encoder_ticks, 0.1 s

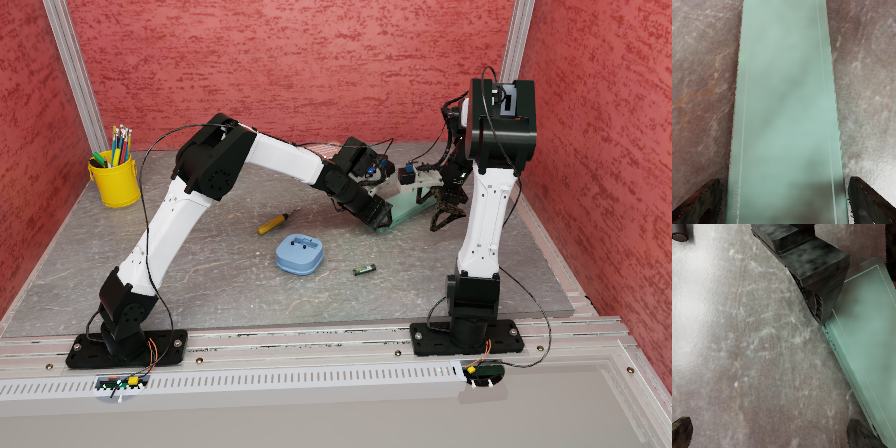R joints -10 99 68 -63 -22 -110, 298 -287 73, 0 39 -92, 99 14 6, 94. L joints -54 134 98 -12 -1 1, 354 -181 30, 40 -53 -74, -80 -60 0, 77. Camera -600 -36 732, 79 -4 -61, -5 -100 0
1934,3175,2825,1333,1792,794,94,1432,3567,3167,1907,2034,2055,77

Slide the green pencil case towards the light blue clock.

1934,3175,2825,1333,1792,794,95,1432,3567,3170,1905,2030,2052,71
